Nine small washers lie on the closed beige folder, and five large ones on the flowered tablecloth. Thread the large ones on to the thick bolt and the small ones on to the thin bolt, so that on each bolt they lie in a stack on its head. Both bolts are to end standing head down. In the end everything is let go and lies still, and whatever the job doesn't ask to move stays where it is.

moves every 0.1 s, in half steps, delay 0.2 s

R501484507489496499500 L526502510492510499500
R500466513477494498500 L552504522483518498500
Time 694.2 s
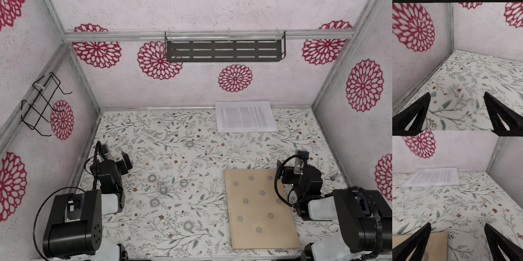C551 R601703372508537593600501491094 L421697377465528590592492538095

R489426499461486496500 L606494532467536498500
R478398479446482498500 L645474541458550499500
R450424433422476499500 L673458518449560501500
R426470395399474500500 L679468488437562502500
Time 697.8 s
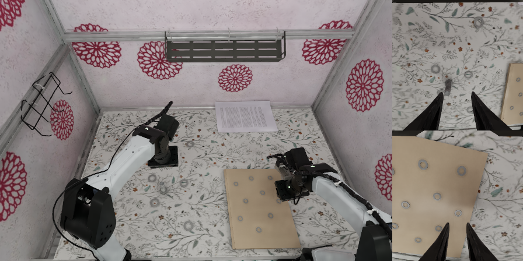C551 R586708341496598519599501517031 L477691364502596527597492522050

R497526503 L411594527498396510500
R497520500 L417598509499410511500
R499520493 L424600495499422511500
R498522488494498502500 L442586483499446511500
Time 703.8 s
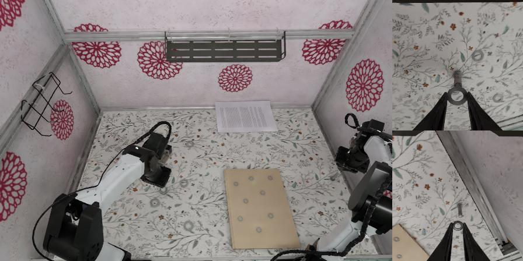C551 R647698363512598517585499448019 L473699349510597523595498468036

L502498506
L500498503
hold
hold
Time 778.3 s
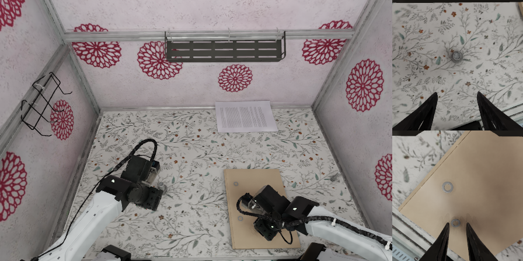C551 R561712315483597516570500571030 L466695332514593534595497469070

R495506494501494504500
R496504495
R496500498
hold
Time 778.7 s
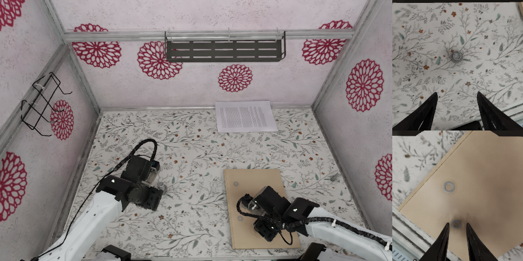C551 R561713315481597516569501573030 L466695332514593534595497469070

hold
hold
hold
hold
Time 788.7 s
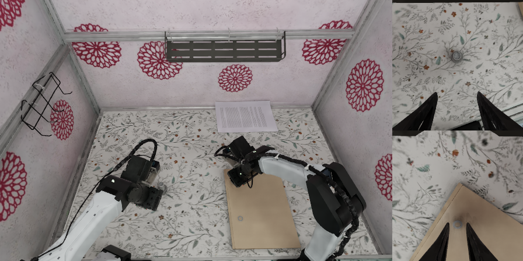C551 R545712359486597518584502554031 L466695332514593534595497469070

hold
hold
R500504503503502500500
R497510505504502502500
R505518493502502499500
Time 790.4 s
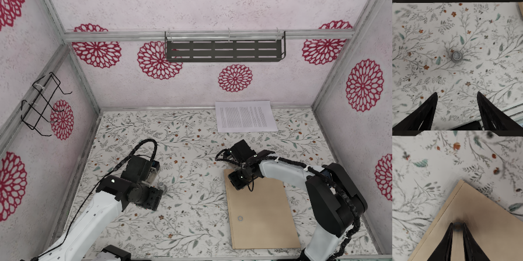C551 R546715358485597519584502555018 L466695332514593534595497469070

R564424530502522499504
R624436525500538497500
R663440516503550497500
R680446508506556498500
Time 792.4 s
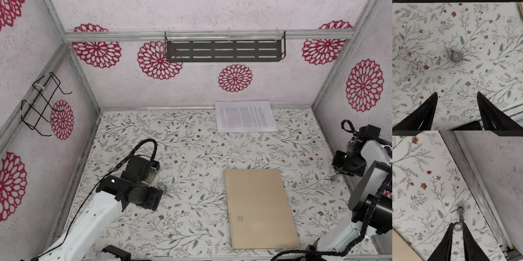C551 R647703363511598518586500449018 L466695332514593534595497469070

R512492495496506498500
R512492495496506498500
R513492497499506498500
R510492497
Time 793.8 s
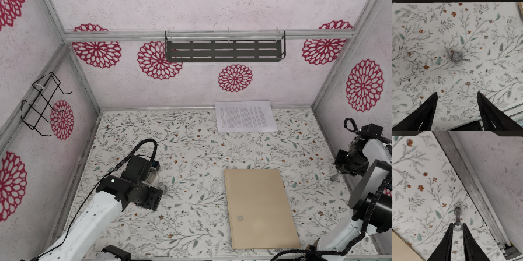C551 R649702363512598517584499446018 L466695332514593534595497469070

R497524497494500502500
R497518497
R496510498
R497506500
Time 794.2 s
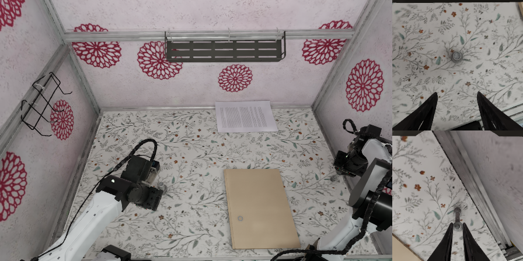C551 R649705362511598514584498446018 L466695332514593534595497469070

R497506500
R497506500
R497506500
R497506500
R497506500
R497506500
R499506498
R499504498
R499504498
R497504497
R499504498
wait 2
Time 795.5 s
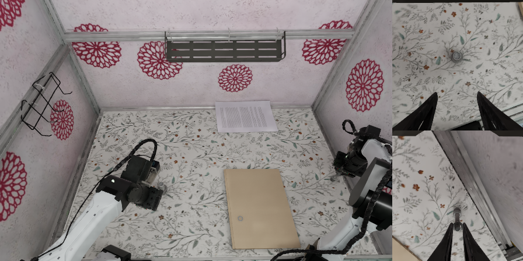C551 R649705362511598514584498446018 L466695332514593534595497469070

hold
R501506502
R501512504500500503500
R501520504498500504500
R501524504
R498520504497498503514
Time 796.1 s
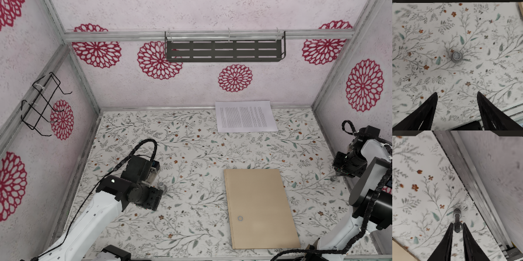C551 R649707362511599513584498446018 L466695332514593534595497469070

R498514504498498504513
R490486488500500503509
R480460472
R440436456501490502500
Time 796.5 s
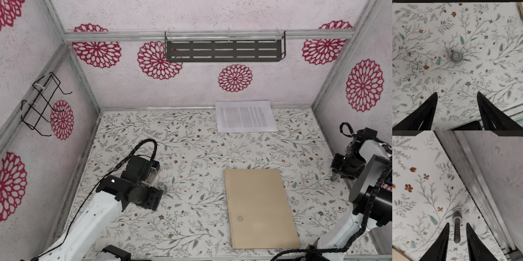C551 R649710362509599511584498446030 L466695332514593534595497469070

R405414444503482500500
R358420451506466498500
R328442460506452498500
R314476456503442500500
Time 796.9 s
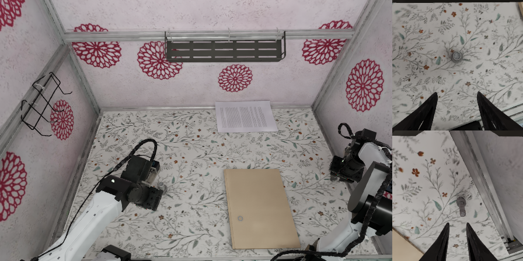C551 R638702356509599513588498452030 L466695332514593534595497469070

R317492451503438503500
R325500444505434503500
R329500443508432504500
R328504442511426504500
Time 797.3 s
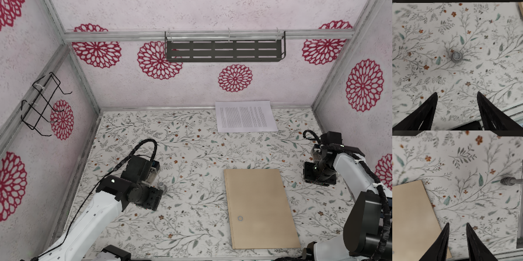C551 R607701349505599516599498485030 L466695332514593534595497469070

R328506445512422505500
R328506448512420508500
R327502450512418511500
R327500450510420512500
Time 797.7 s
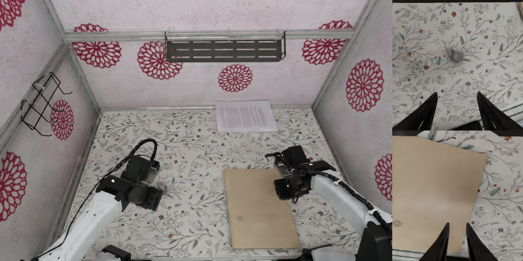C551 R578704338497598518595498530030 L466695332514593534595497469070

R326498446509424514500
R357516449506438511500
R385526455503450510500
R433526475505472512500
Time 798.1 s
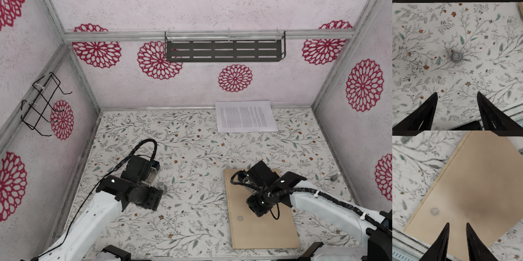C551 R552707327487598515573499568030 L466695332514593534595497469070

R470530486504486507500
R489518493502494506500
R487504500502496506500
R485494504504496507500
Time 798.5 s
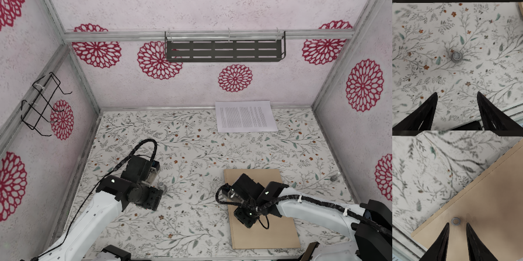C551 R546713324484598514566500575030 L466695332514593534595497469070

R488494502502496506500
R492494499501496504500
R493496498
R493496498
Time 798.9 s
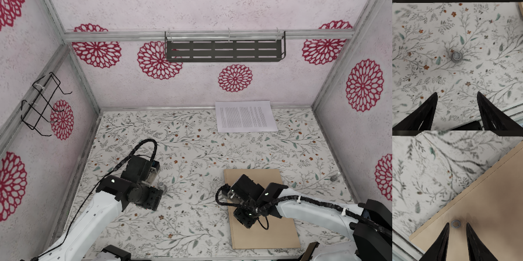C551 R546713325483597515566500575030 L466695332514593534595497469070

R493496498
R495496497
R496496498
R497496500
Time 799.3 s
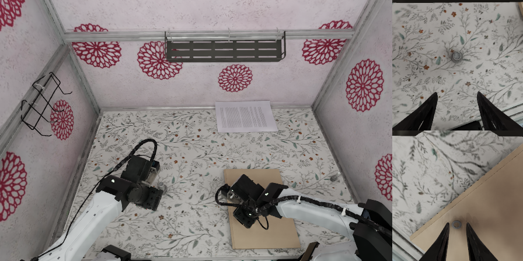C551 R545713324482597515565500576030 L466695332514593534595497469070

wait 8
R495502504503500503500
R492506506505500506500
R502516499503500503500
R515526487497500497500
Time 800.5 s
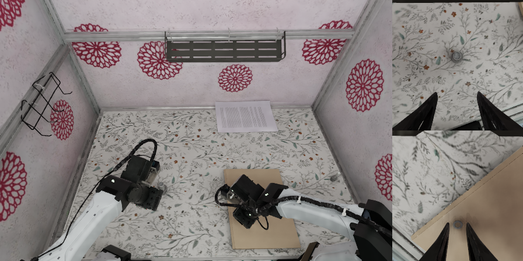C551 R544712325480597516565501576030 L466695332514593534595497469070

R520528481495500494500
R519524485495500494500
R515520487
R512518490
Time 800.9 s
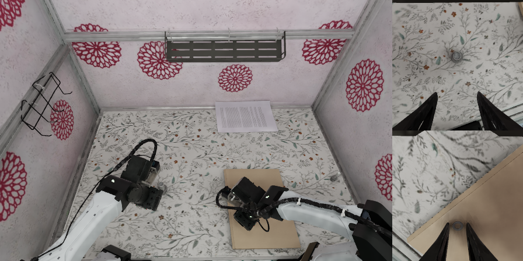C551 R546715323481597515565501576030 L466695332514593534595497469070

R509514492497500497488
R505510496497500497488
R506510498497500497486
R506508498499500496492
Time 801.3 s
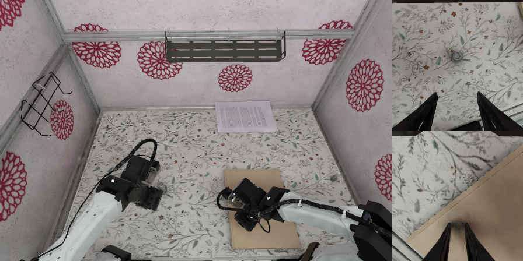C551 R546715323480597515564501577020 L466695332514593534595497469070

R498484507499500496494
R490460516500502497494
R514440533502514499494
R544434547502526499504
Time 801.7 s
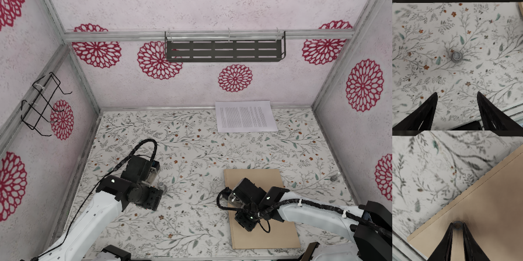C551 R545713323480597515564501577018 L466695332514593534595497469070

R605454556499548496500
R642466559498562494500
R662476561498570494500
R663480557496572493500
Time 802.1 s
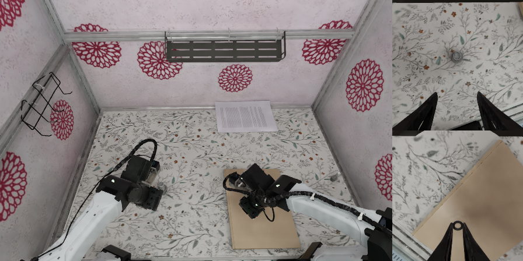C551 R555703334481596523579501561018 L466695332514593534595497469070

R663480557496572493500
R659474561498572494500
R657466565501568494500
R658468567499566496500
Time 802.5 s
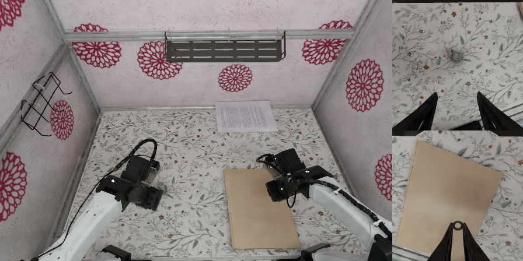C551 R582699344492596529598501522018 L466695332514593534595497469070

R662476559496562495500
R662480556496560495500
R666486548496556495500
R668492543496552498500
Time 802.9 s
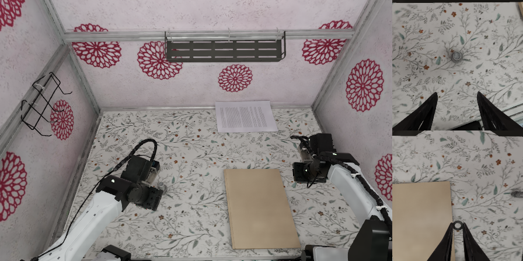C551 R608693355504595531599500485018 L466695332514593534595497469070

R667504533494550499500
R665514528493546498500
R629538516487534503500
R600558508484526506500
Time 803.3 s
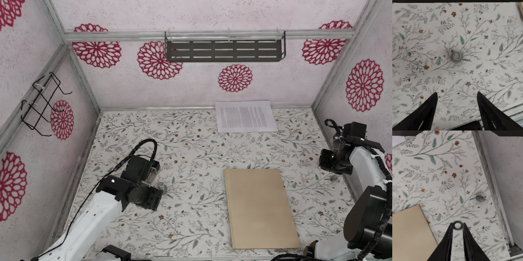C551 R635692362513595528591500458018 L466695332514593534595497469070

R562560500482518507500
R539554497484512506500
R524530498490508503500
R519516498494506499500
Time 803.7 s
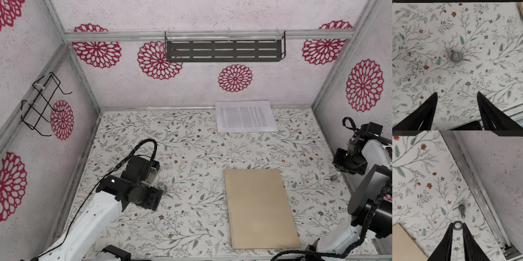C551 R646700363512597520586500449018 L466695332514593534595497469070

R515508496494506499500
R513510494494506499500
R513508494494506499500
R513510494494506499500
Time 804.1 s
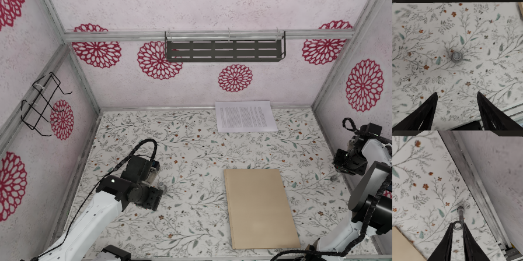C551 R647701363512597519586500449018 L466695332514593534595497469070

R511510494496506501500
R506510495
R502506496
hold
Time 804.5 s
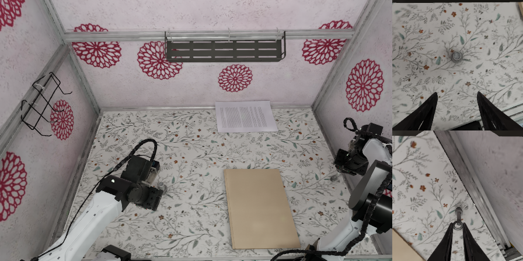C551 R649702363512598517585499447018 L466695332514593534595497469070

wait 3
R497500497498498501500
R498502494
R499502496
R499502498
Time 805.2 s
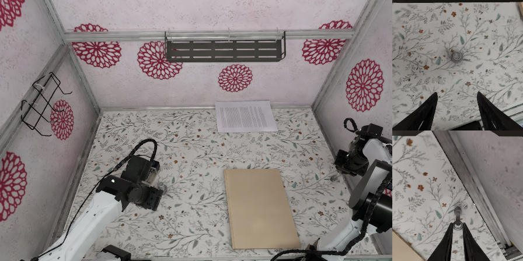C551 R649702362512598516584499446018 L466695332514593534595497469070

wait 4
R500504500
R499506498498500501500
R499512498
R499516498496500501500
R499516498494500502500
R499518498
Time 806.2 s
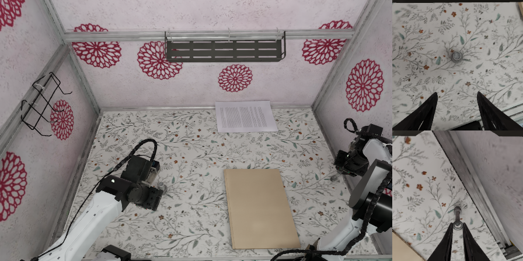C551 R649703362511598515584499446018 L466695332514593534595497469070

R499510498
hold
hold
hold
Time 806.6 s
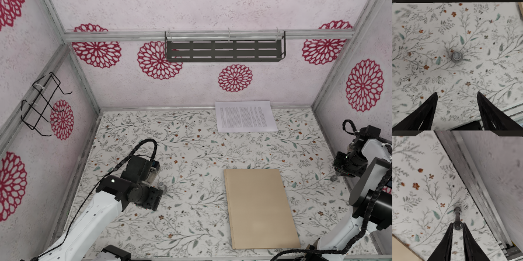C551 R649705362510599513584499446018 L466695332514593534595497469070

R501506502
R503512503498500501500
R501520504
R501526504497500503500
R502520506498500501514
R501516504498500501513
R492492491500500500509
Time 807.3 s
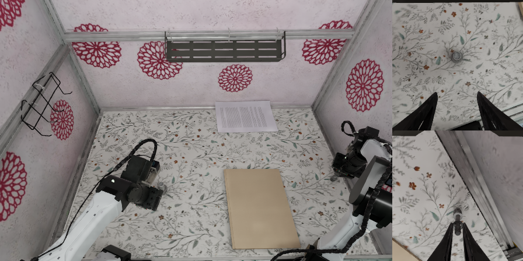C551 R648708362509599511584499446022 L466695332514593534595497469070

R485468479
R463436445512500493500
R442406410523500487500
R431406394536500478539
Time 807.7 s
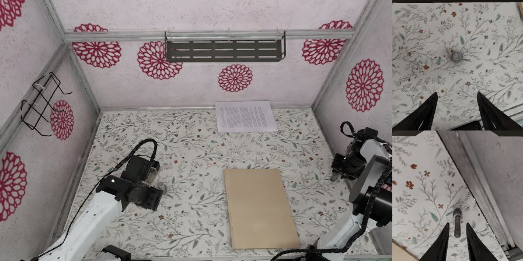C551 R647708360508599511584499446030 L466695332514593534595497469070

R436422403547500469539
R455464433542500473521
R474490462533500478500
R497494497523500487500
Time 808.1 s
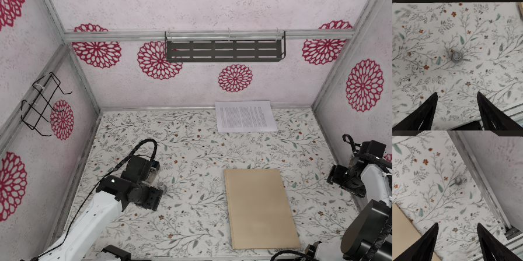C551 R634695340520594529584499446069 L466695332514593534595497469070

R506496511515500490500
R510492515512500493500
R506494511511500494500
R504496507508500494500
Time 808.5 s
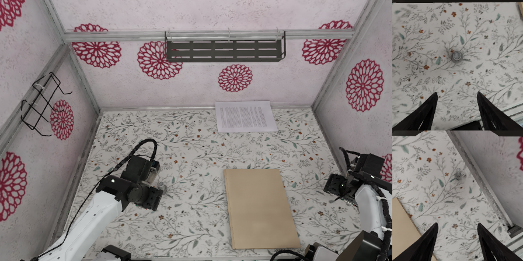C551 R634695338524591535584499446069 L466695332514593534595497469070

R502498506506500495500
R502496506506500495500
R504494505
R503496503
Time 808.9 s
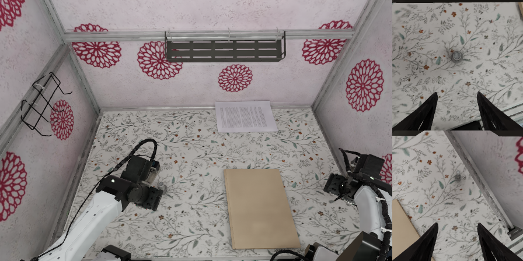C551 R634695338525590536584499446069 L466695332514593534595497469070

hold
hold
hold
hold
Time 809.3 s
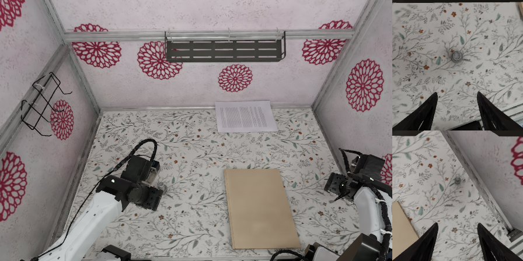C551 R634694339526589538584498446069 L466695332514593534595497469070

hold
hold
hold
hold
